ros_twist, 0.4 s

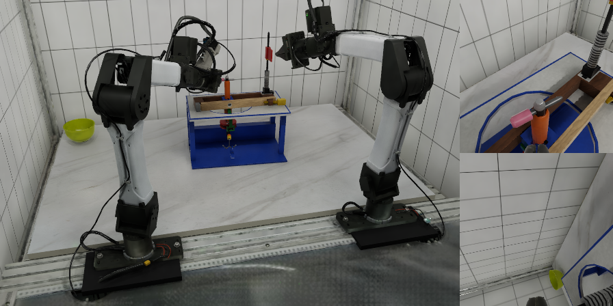R 452 -171 325, 85 39 -35, -32 -14 -94, 0. L 405 32 270, 65 -67 -35, -71 -70 1, 0. Camera -759 259 685, 85 -19 -49, -22 -98 0

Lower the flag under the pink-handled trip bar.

right_twist: {linear: {x: -0.001, y: 0.093, z: 0.015}, angular: {x: 0.00, y: -0.01, z: 0.01}}
right_gripper: {position: 0.000}
left_twist: {linear: {x: 0.013, y: -0.010, z: -0.002}, angular: {x: -0.01, y: -0.02, z: -0.01}}
left_gripper: {position: 0.000}
